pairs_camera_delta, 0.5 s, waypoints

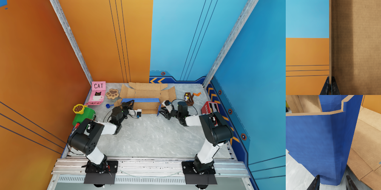R 148 121 938, -76 -14 63, 56 -62 54, 38. L -74 49 875, 49 -64 59, 1 68 73, 2. Camera 882, 0 -64 -77

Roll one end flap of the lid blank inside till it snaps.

R: position x=-24 y=-32 z=+2 rotation rx=+3.5 ry=+7.3 rz=+11.5 grip=-6 | L: position x=+2 y=-2 z=+0 rotation rx=-0.1 ry=+0.4 rz=+1.1 grip=-2
